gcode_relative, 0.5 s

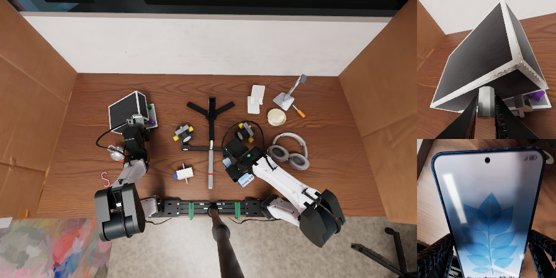R 173 -118 78, 4 1 -100, 61 -79 1, 76. L 367 364 127, 82 37 -44, 23 -92 -33, 16. Camera 26 39 902, 33 -2 -94, 0 -100 2

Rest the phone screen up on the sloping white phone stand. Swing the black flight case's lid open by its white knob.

T1 G91 G1 X119.5 Y-37.0 Z70.3 A5.1 B-11.6 C-18.0 S34.5
T2 G91 G1 X-14.4 Y55.7 Z23.0 A-25.5 B-5.3 C0.9 S11.1
